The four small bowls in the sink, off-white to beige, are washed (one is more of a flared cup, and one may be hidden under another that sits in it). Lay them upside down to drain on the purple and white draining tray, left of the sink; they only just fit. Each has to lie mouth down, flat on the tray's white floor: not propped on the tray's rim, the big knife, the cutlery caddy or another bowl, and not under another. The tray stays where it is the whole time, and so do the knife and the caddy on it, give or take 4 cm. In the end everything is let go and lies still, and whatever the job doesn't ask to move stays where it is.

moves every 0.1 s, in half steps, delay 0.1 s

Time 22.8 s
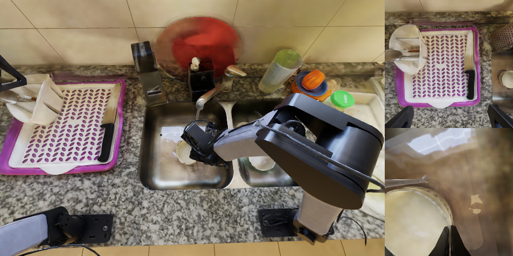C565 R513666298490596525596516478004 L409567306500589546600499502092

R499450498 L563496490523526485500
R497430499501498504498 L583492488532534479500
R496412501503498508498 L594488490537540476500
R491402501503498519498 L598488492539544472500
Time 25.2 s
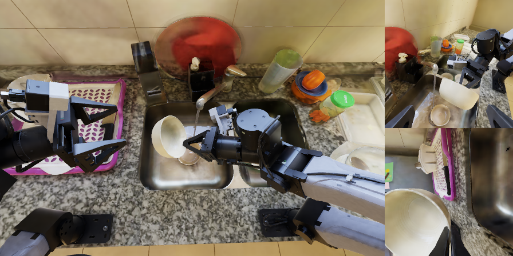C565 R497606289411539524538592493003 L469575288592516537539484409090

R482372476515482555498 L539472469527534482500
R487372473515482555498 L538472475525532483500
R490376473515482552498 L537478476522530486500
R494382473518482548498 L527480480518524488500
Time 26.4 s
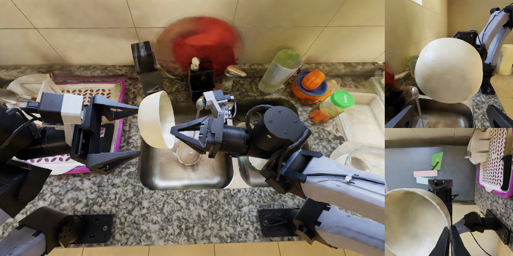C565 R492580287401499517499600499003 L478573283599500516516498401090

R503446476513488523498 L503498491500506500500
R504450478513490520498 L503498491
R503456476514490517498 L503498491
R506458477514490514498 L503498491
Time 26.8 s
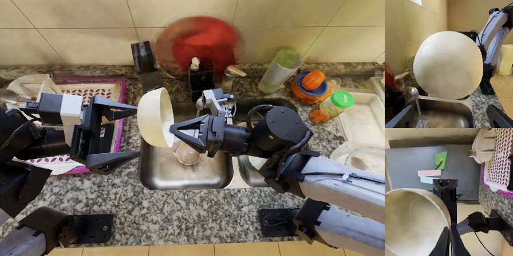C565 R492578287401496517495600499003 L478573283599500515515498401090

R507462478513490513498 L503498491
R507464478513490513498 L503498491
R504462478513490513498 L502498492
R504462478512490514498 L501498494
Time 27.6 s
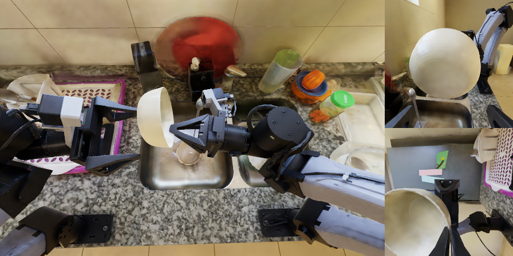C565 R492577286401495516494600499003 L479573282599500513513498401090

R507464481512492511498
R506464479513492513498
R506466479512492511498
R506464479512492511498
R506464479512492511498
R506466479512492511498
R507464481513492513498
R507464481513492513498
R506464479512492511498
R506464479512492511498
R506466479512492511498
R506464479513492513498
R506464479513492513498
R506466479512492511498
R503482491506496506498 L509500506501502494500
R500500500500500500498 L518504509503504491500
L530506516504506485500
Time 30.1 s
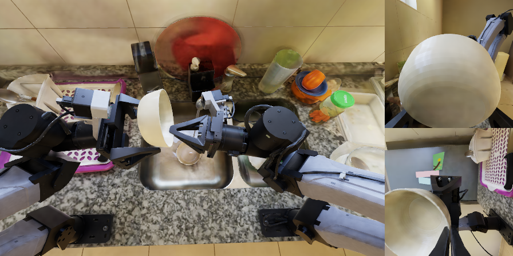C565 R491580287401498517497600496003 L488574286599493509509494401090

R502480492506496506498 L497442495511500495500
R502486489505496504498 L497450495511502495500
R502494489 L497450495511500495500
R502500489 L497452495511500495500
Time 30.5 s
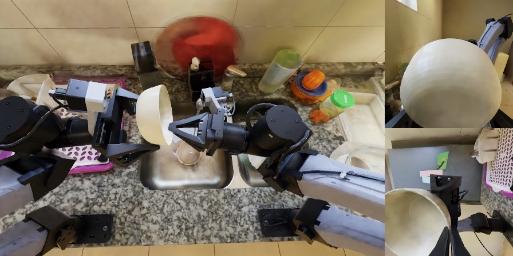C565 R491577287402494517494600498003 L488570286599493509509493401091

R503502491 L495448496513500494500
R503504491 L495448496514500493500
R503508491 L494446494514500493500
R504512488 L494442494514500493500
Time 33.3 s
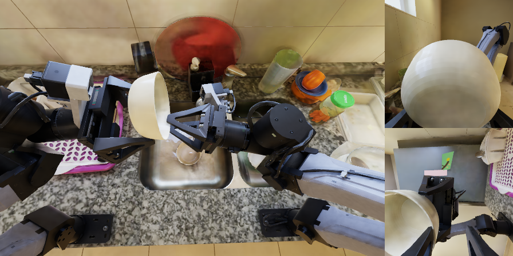C565 R491574288402490517490600500041 L487562286599492508508495400091

R550550493498506472500 L449554524482484527490
R547570488500504464500 L448576537476480535490
R531560485502500470500 L464588533471486532490
R523578487500500467500 L468608535463486534490
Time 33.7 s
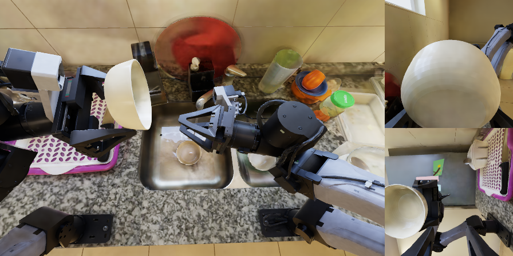C565 R497579290403503523502600497041 L478559289598499518518499402091

R518584491501500466500 L468618538461486535490
R519576492503500469500 L468606538466486535490
R517582496504502466500 L464612543464484536490
R516590502505504463500 L461622545462484540490
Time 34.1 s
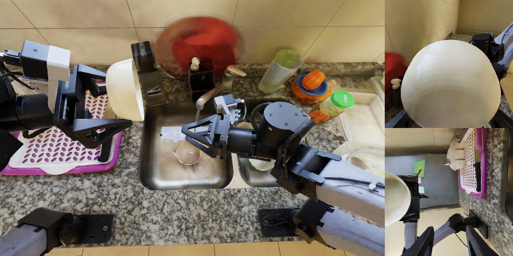C565 R499591289405519523518598493041 L474565295596513525526494404091

R513586501503504465500 L462616540465484538490
R514588500502504463500 L456618539464484540490
R514586500503502462500 L450618533463486542490
R511570498505500468500 L454608528465488538490
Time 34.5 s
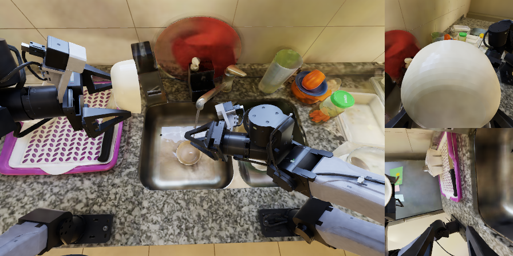C565 R501605291411538526536592489041 L468573304590530532536491407091

R512568499504498466500 L449610524463488539490
R512566504506498465500 L443612519463490542490
R509550503506498472500 L448600513466492535490
R511550502506498470500 L441602513462494537490
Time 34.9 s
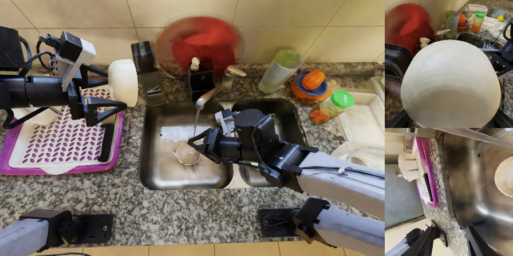C565 R504619291421556527554583485041 L461581312580547537546491412091

R514552503507498467500 L436604509461494538490
R509544503506498472500 L443594504463496534490
R514548503503498469500 L437596499461496535490
R517552503502498467500 L433596497458496538490
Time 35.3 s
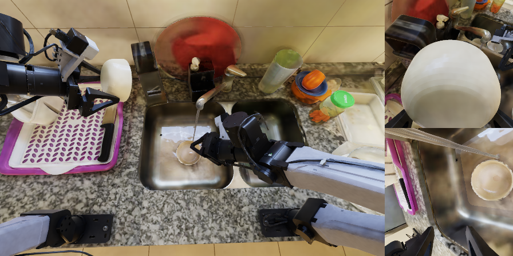C565 R507629292433569527567572483041 L452587319569562538553493415090

R515544504503498469500 L437590496460496534490
R518550502502498467500 L432594492458496535490
R518554502501498466500 L428594490456498534490
R517552503501498468500 L430590489456498532490
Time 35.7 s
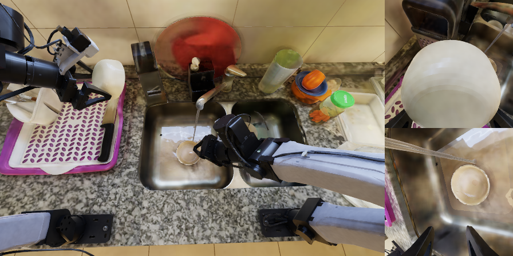C565 R510638293446580527578559480041 L443592325555575537558497419090

R517554503501498468500 L426590489456498532490
R518556505501498466500 L425592485453498534490
R515554504501498468500 L430588484454498533490
R515554504500498467500 L427592484453498534490
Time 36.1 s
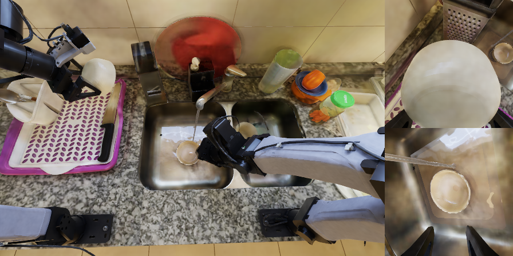C565 R513648294461589526587544478041 L431597332540585533563501422090

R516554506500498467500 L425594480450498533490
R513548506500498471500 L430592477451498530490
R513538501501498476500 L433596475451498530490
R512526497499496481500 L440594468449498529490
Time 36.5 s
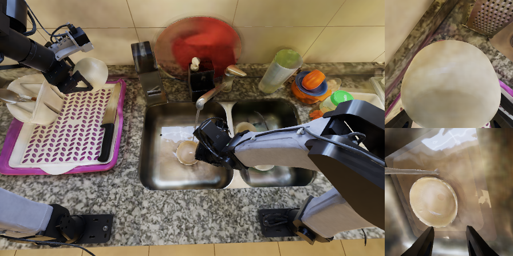C565 R514657296475594525592531476041 L421602339524593528566506425090

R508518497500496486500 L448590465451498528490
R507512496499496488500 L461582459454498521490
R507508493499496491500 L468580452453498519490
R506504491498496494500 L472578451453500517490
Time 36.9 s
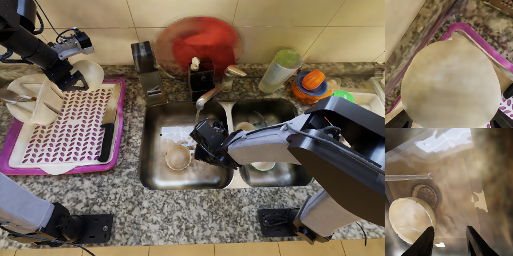C565 R515660297481595526594525476041 L413607342511597522567509427090

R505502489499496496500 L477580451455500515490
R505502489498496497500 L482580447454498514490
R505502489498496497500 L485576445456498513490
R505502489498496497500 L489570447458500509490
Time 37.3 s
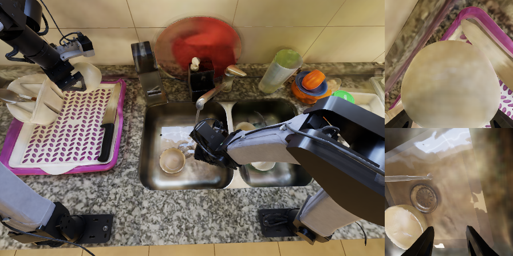C565 R515660297481595526594525476041 L409610344503598518568511428090

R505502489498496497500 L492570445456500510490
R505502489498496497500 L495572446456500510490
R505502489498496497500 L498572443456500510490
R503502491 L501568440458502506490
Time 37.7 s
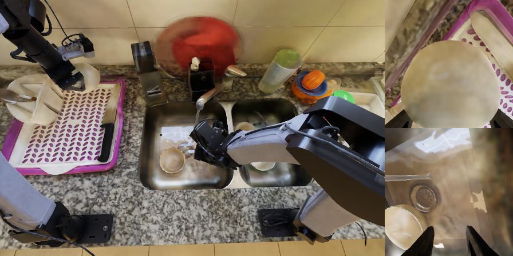C565 R515660297482595526594525476041 L407612345498599515569513429090

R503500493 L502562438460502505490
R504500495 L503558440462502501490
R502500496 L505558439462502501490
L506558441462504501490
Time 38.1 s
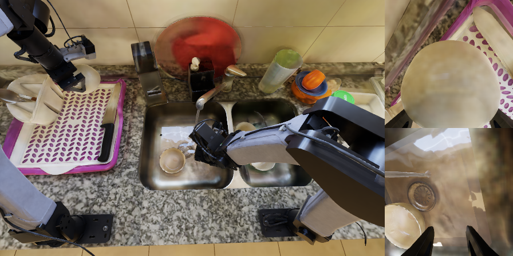C565 R515661296482595525594523477041 L407613345495599514570513429090

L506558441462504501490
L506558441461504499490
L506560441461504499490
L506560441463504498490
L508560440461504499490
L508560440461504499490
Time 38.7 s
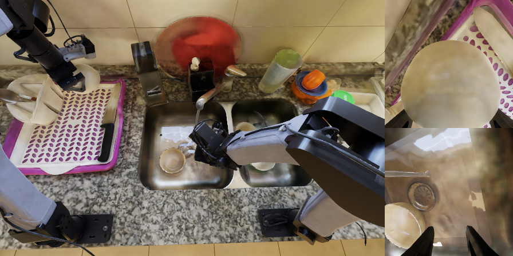C565 R515661296482595525595523477041 L407612345495599514570513429090

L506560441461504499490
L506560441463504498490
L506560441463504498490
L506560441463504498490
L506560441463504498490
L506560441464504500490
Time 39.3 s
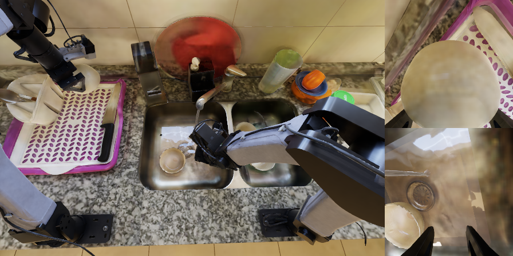C565 R516661296483595525595523477041 L407613345495599513570513429090

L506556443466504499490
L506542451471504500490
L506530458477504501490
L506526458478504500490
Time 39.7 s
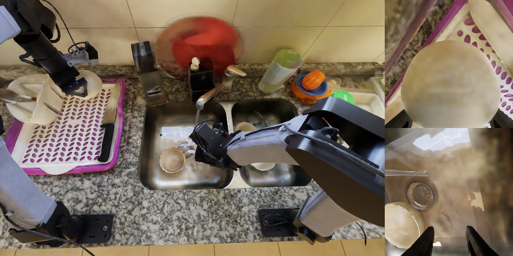C565 R516661296483595525595523477041 L407617342496600507570508429090

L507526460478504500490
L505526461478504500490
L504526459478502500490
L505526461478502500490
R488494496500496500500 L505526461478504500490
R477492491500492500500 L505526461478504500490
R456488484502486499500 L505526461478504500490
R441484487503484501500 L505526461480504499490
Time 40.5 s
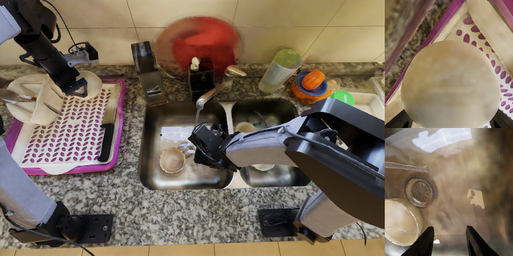C565 R515661293483596523596522480041 L407617342495600506570508429090

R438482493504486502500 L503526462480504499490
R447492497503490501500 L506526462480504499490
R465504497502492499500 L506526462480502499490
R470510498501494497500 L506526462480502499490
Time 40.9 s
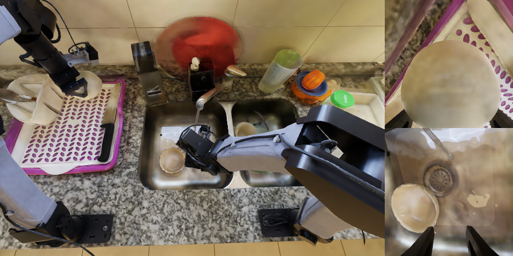C565 R505658291479595523596524489041 L407617342495600506570508429090

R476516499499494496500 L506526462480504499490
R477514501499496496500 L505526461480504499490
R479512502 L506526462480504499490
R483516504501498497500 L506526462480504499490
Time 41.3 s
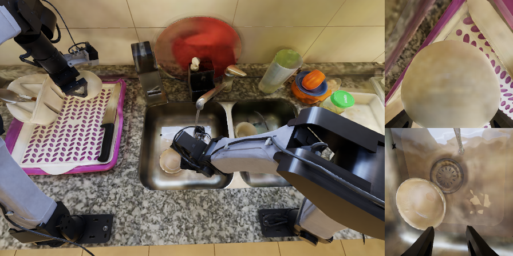C565 R502658289478595523597524492041 L407617342495600506570508429090

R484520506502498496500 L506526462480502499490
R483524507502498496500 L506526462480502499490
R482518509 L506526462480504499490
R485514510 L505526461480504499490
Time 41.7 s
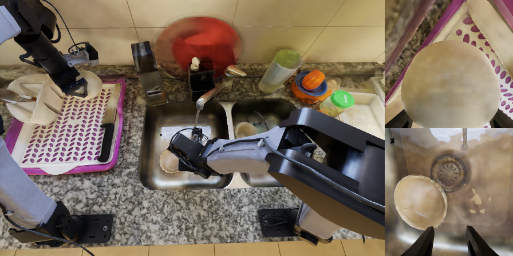C565 R501660288479595522597522494041 L407617342495600506570508429090

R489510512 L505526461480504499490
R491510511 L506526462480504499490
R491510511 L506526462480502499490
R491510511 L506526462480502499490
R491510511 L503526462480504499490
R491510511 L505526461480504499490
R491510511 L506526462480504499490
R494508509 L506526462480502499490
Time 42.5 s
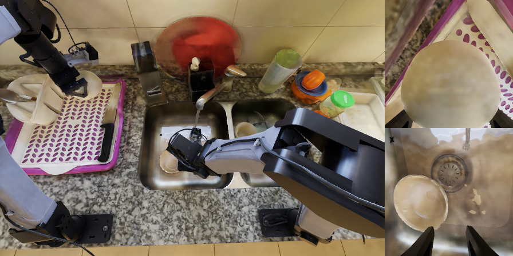C565 R500660289480595522597522494041 L407617342495600506570508429090

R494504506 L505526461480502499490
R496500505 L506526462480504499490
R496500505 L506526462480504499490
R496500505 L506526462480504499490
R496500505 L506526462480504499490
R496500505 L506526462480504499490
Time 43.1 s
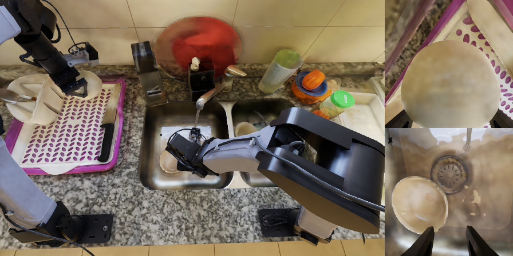C565 R500661289481596522598521494041 L407617342495600506570507429090

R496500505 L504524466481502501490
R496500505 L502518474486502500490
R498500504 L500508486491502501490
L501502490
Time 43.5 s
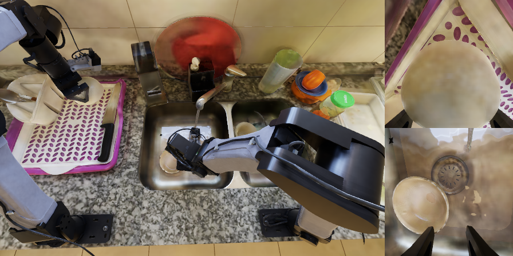C565 R500661289481596522598521495041 L408620339496600499569502428090

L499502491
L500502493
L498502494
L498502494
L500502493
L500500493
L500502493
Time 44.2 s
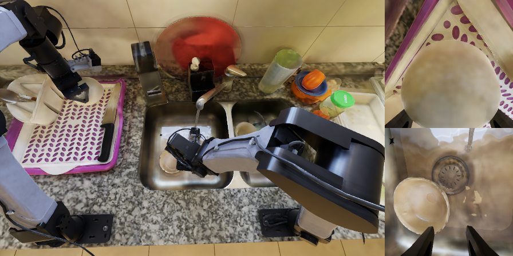C565 R499661289480595522598521495041 L408620338496600499569502428090

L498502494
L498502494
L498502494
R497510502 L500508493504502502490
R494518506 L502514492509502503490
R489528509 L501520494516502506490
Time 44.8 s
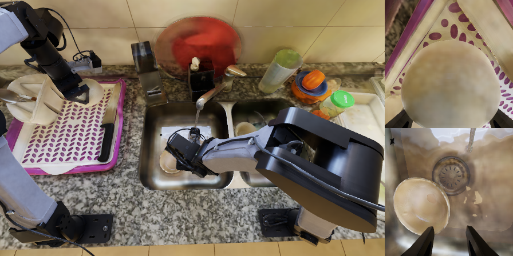C565 R499662290480595522598521495041 L408622336496600496569500428090

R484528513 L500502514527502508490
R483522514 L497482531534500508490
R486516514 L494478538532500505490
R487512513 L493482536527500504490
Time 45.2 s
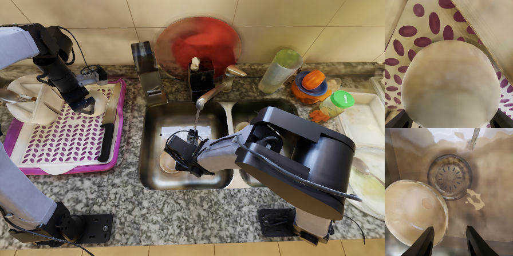C565 R498667290481596522598520495041 L409629333495600497568501427090

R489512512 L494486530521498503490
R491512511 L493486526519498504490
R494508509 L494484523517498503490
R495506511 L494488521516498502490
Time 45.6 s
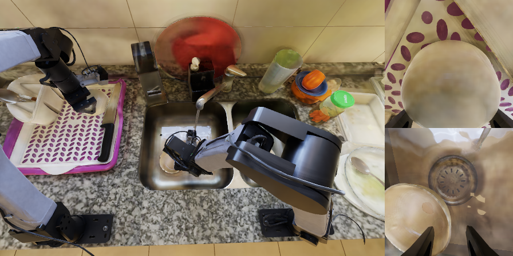C565 R497670291481596522598521495041 L409631334494600501568504427090

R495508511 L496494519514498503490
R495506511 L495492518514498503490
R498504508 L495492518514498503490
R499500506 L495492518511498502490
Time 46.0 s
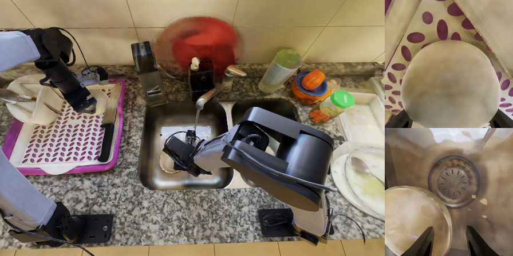C565 R496671292481596522598521496041 L409631334494600502568505427090

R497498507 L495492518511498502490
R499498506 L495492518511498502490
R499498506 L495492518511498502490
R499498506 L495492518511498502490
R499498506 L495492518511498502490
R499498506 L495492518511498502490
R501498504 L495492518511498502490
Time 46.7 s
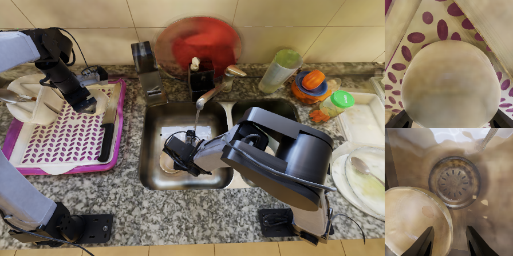C565 R496671292480595523598521496041 L409631334494600502568505427090

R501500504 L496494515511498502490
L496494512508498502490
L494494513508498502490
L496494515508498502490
